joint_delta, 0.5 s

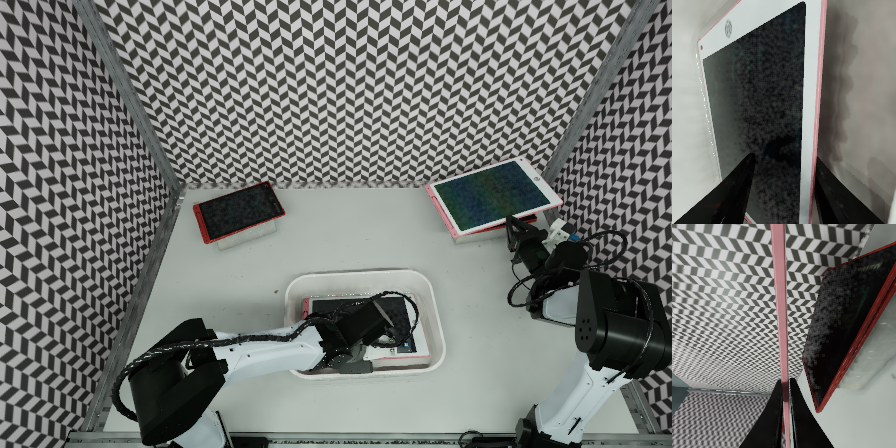R joints -16 108 40 67 -30 81, 473 -355 160, 97 23 -3, 1 -16 -99, 6. L joints -60 92 53 -26 -10 33, 203 7 51, 33 -26 -91, -94 -4 -33, 54. Camera -111 49 882, 63 2 -78, 1 -100 -2

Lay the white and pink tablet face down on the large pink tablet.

R557304454358580231494 L534474587332584498501
